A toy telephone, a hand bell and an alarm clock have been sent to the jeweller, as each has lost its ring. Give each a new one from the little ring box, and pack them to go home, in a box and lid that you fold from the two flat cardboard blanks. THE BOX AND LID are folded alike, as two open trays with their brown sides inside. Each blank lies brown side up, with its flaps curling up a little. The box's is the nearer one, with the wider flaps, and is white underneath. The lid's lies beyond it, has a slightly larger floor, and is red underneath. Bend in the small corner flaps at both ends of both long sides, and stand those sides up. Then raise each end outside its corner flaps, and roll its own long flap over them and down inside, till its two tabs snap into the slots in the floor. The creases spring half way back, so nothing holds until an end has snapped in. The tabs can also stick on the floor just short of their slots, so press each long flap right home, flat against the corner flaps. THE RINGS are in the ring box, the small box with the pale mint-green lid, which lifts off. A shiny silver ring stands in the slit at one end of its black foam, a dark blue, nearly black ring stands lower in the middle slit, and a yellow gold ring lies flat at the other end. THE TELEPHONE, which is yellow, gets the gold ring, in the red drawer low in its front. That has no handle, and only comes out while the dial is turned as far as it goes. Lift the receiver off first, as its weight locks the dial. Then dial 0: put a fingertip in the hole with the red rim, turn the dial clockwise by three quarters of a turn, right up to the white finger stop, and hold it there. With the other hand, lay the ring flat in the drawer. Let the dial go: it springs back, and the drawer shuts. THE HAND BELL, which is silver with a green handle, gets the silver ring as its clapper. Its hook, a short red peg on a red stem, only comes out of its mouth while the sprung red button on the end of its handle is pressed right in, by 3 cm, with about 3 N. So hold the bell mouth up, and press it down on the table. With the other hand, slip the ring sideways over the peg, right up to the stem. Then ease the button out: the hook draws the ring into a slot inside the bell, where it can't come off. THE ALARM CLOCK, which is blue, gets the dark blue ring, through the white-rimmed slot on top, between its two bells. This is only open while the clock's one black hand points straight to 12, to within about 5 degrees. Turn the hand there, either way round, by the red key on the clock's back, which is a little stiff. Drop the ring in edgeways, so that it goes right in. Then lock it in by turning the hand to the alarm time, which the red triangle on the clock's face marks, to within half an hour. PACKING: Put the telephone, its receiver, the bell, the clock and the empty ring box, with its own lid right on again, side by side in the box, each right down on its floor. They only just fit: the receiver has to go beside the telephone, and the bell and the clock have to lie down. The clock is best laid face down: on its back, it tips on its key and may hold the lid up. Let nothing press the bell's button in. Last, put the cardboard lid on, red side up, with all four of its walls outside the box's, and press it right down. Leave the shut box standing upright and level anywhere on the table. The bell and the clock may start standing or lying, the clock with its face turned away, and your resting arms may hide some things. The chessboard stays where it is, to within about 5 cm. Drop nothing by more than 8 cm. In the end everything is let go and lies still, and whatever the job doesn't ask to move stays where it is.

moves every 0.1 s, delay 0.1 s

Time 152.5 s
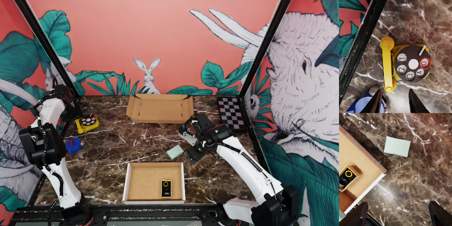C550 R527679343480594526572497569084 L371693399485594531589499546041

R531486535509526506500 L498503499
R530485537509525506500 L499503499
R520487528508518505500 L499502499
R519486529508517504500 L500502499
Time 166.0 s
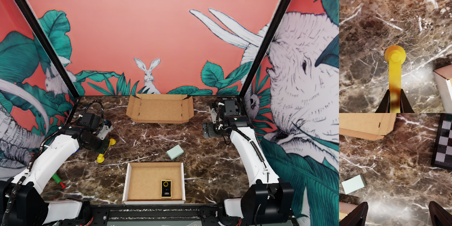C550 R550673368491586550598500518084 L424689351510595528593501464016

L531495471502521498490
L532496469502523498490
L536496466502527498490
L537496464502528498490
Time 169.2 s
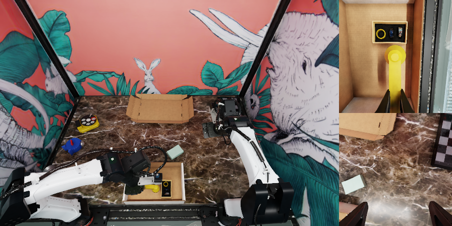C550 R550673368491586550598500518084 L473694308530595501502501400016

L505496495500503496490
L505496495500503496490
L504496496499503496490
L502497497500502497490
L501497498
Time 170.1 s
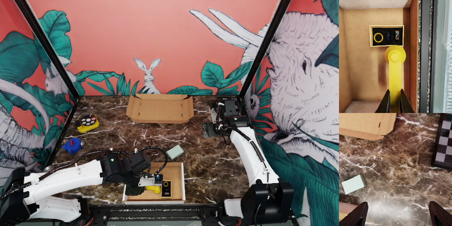C550 R550673368491586550598500518084 L474694307533594500499500400016

L500498500
hold
hold
hold
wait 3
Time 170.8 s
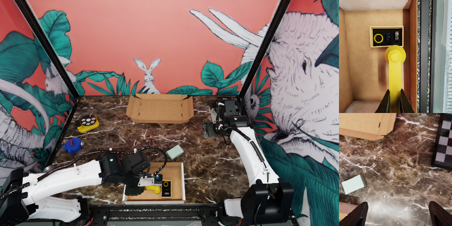C550 R550673368491586550598500518084 L474693307534594500499501400016

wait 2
L500509500
L500518500
L500525500
L502526501
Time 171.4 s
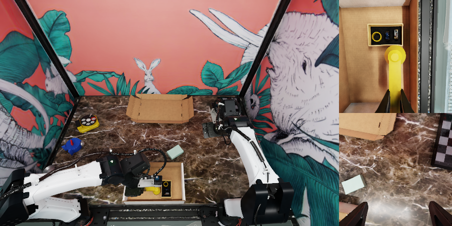C550 R550673368491586550598500518084 L473697307533594500498500400016

L502524497
L500521494
L500515494
L500510495
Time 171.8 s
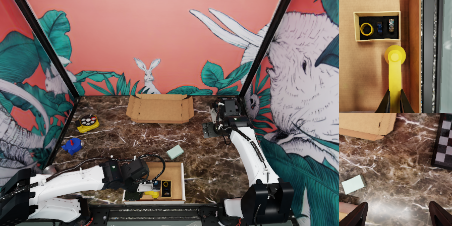C550 R550673368491586550598500518084 L471705305532595499497500400016

L501507496501498498490
L499508496500497498490
L498507496500497499490
L500507499500497499490
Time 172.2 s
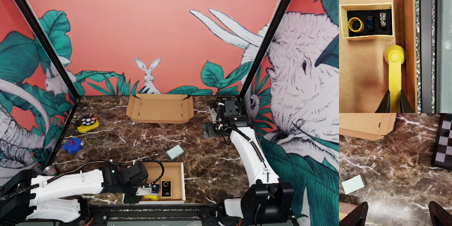C550 R550673368491586550598500518084 L470708303533594499496500400016

L502507500
L502508501
L502509501
L502507501
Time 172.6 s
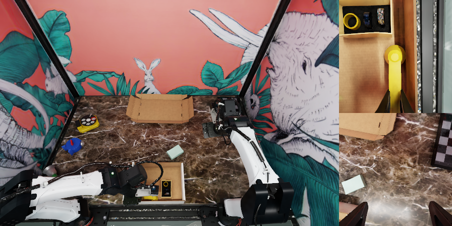C550 R550673368491586550598500518084 L470710302535594499497500400016

L501505501
L501504500
L500504500
L500504500500498502490
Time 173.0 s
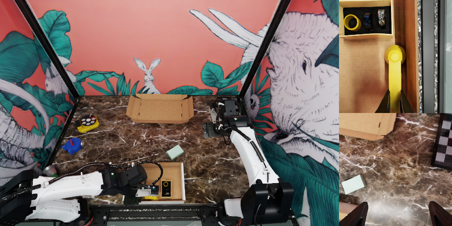C550 R550673368491586550598500518084 L471711302536593499497501400016

L499504500500498502490
L499504500500498502490
L499504501500498502490
L499504501500498502490
L499504501500498502490
L499504501500498502490
L499504501500498502490
L499504501500498502490
L499503501
hold
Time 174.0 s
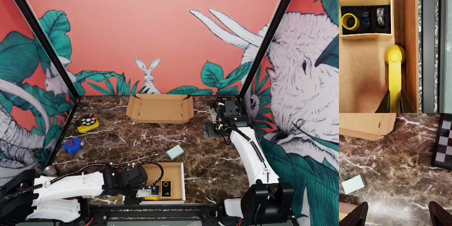C550 R550673368491586550598500518084 L471711302535594499498500400016

hold
L499502500
hold
hold
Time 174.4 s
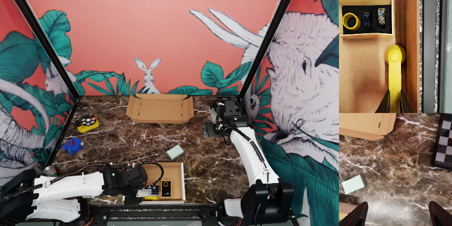C550 R550673368491586550598500518084 L471711302535594500498501400016

hold
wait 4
L499501500500500501514
L499501500500500501509
L499501500499500501507
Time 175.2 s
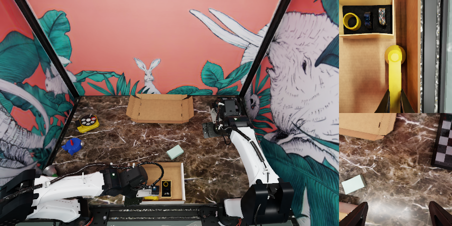C550 R550673368491586550598500518084 L471712302535594500499501400021

hold
L499498500
L499497499
L500497500
L500497500
L499497500
L499477500
L499457499
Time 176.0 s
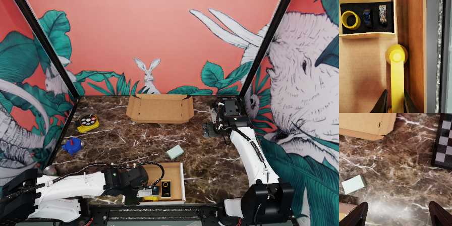C550 R550673368491586550598500518084 L471712302534594500499500400024

L499439500
L499430501
L483447508499494501540
L468466516498489504540
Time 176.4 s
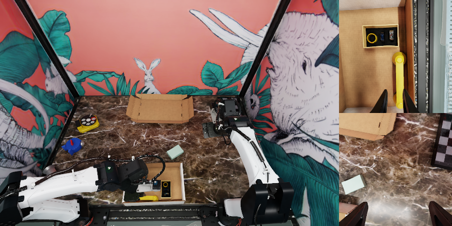C550 R550673368491586550598500518084 L474696304537593502499502400033

L467483514497490505540
L467489518498489503533
L470490522499488501524
L469490528500486499508
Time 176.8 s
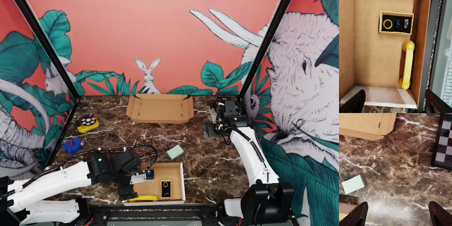C550 R550673368491586550598500518084 L465692310532595505513500401091

L468492529500486499500
L468495526500487499500
L468496525499488499500
L468497524499488499500
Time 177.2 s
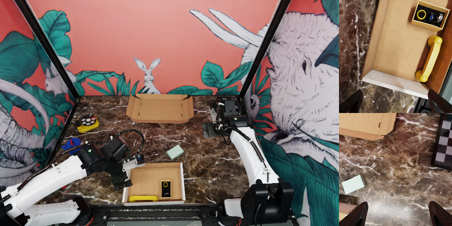C550 R550673368491586550598500518084 L455691322530594512533501406095

L468496525500488499500
L470497525500488499500
L471497526500488499500
L472497528499488498500
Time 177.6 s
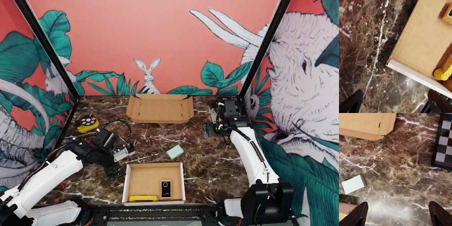C550 R550673368491586550598500518084 L443691332527595517551501414095

L473495530501488498500
L475491533503489497500
L476488535504490497500
L475488537504490497500
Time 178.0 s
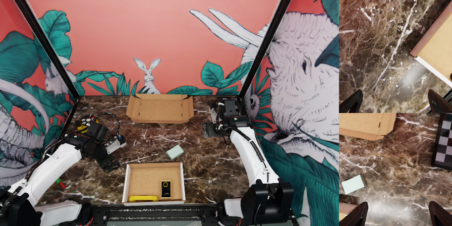C550 R550673368491586550598500518084 L433693340523596519565499424095

L484489528504494497500
L483489528504495497500
L481489530504495497500
L475489536504493497500
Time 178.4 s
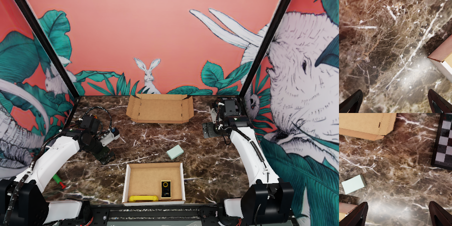C550 R550673368491586550598500518084 L425694349521596521573499432095

L480490529504495498500
L480490529504496498500
L479489531504495498500
L473489536504494498500
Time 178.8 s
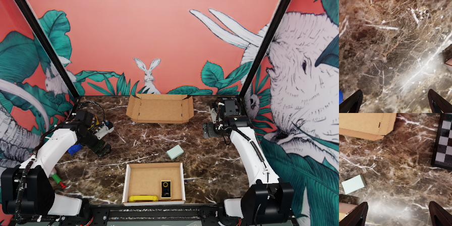C550 R550673368491586550598500518084 L417694358519595523580499439095

L479489529504495498500
L479490528504497499500
L478490530504498499500
L472490535504497499500
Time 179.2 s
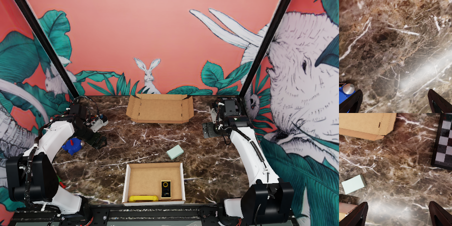C550 R550673368491586550598500518084 L409694367517595525584500446095

L477491528503498498500
L478491527503499498500
L478490529503499498500
L473490533503498498500
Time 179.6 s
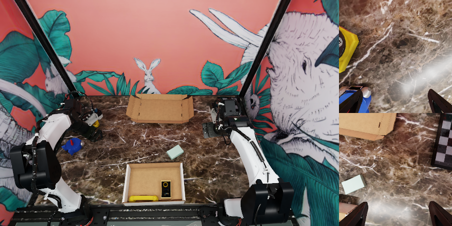C550 R550673368491586550598500518084 L402694375515595527587500450095

L479492524502498498500
L479493521
L478492523501500498500
L472492530501500498500
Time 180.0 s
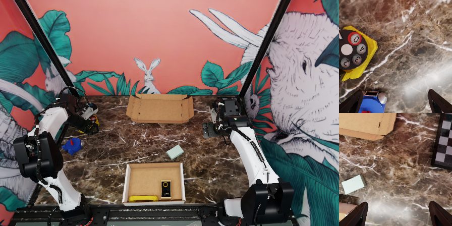C550 R550673368491586550598500518084 L393694386514595529589501454095

L477493522
L478494520500500498500
L480493518
L478493522
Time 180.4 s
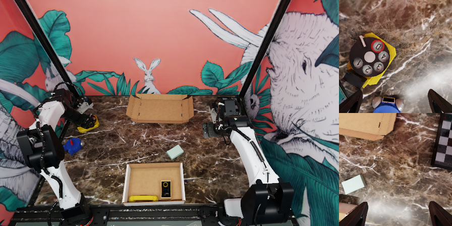C550 R550673368491586550598500518084 L384694395513594531590502456095

L479494518500501498500
L488495508
L493499503499501497500
L495501502499501497500
